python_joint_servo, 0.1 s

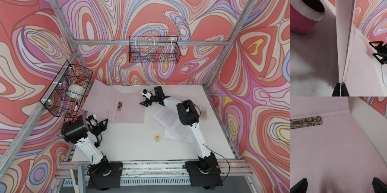R joints 27 149 110 3 -40 -25, 526 78 42, 27 86 -44, 96 -30 1, 88. L joints 33 113 13 74 53 -26, 324 357 43, 89 -37 -26, -9 -70 70, 2. Camera -115 72 873, 63 -2 -78, -2 -100 1
right.servo_j([0.463, 2.596, 1.926, 0.057, -0.703, -0.445])
right.gripper.move(0.088)
left.servo_j([0.582, 1.968, 0.234, 1.291, 0.931, -0.451])
left.gripper.move(0.002)

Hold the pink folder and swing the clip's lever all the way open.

right.servo_j([0.461, 2.661, 2.013, 0.005, -0.729, -0.464])
left.gripper.move(0.000)
